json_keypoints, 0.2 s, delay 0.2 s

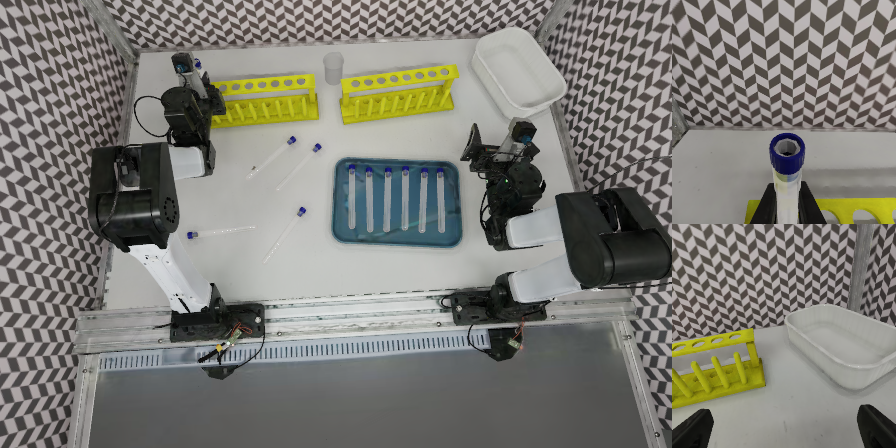R 361 -319 139, 99 -13 -10, -14 -99 -7, 92. L 538 325 137, 98 3 -18, 3 -100 0, 15. Camera -46 52 836, 30 -2 -95, -6 -100 0
{"right": {"points": [242.4, -303.3, 151.7, 368.6, -263.9, 143.4, 353.0, -374.3, 135.5]}, "left": {"points": [420.0, 321.1, 159.2, 538.4, 307.7, 137.1, 537.3, 342.4, 137.1]}}

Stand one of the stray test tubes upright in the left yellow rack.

{"right": {"points": [242.5, -303.3, 151.7, 368.6, -263.9, 143.5, 353.0, -374.4, 135.5]}, "left": {"points": [419.4, 319.6, 147.7, 537.5, 313.0, 125.4, 537.0, 333.0, 125.4]}}
